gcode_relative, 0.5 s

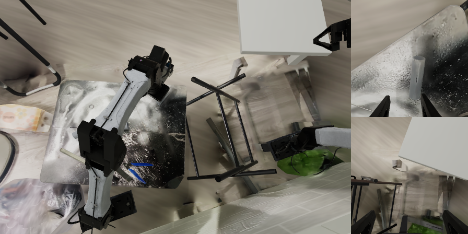R 280 -442 320, 48 1 -88, 0 -100 -1, 95. L 377 78 52, 5 -6 -100, -79 -61 -1, 44. Camera 101 90 749, 22 -7 -97, -32 -95 0

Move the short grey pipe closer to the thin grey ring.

T2 G91 G1 X-1.7 Y-11.3 Z0.0 A0.2 B-0.3 C-1.7 S43.7
